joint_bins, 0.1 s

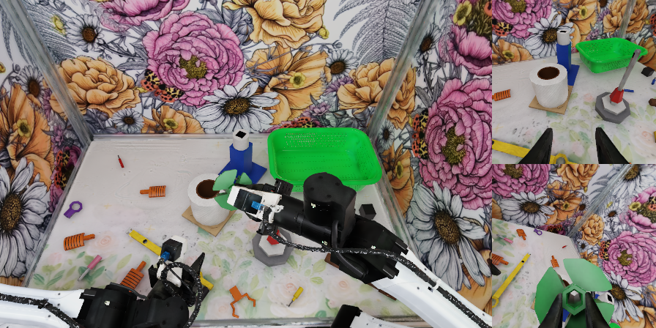R joints 51 54 68 -26 -5 -37, 189 -44 399, 55 81 -19, 73 -35 59, 22. L joints -93 56 41 -26 -66 -40, 139 64 229, 89 -37 -28, -37 -93 2, 42. Camera -145 -50 876, 65 -1 -76, -2 -100 0

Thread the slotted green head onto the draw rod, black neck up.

130 124 125 128 129 128 1 128 128 128 128 128 128 119
